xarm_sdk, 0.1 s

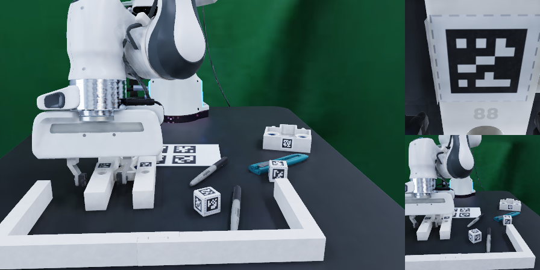R 475 -134 27, 20 0 -98, 1 100 0, 50. Camera 1059 -27 279, -95 9 -30, 10 100 1
arm.set_servo_cartesian([474.7, -133.8, 26.9, 179.9, 11.7, 179.3])
arm.set_gripper_position(535)

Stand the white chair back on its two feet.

arm.set_servo_cartesian([476.6, -134.1, 22.0, 179.9, 11.8, 179.6])
arm.set_gripper_position(532)
